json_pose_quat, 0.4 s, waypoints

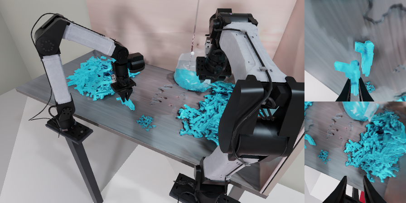R 258 -189 268, 44 21 -87, 42 -91 -1, 33. L 234 166 65, 1 0 -100, 88 -47 1, 16. Camera -314 -297 602, 68 39 -62, 50 -87 0
{"right": {"position": [0.258, -0.189, 0.268], "rotation": [0.058, -0.944, -0.208, -0.248], "gripper": 0.033}, "left": {"position": [0.234, 0.166, 0.065], "rotation": [0.003, 0.857, 0.515, 0.003], "gripper": 0.016}}

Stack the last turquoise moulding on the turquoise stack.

{"right": {"position": [0.257, -0.189, 0.268], "gripper": 0.034}, "left": {"position": [0.260, 0.166, 0.056], "rotation": [-0.002, 0.860, 0.511, 0.001], "gripper": 0.002}}
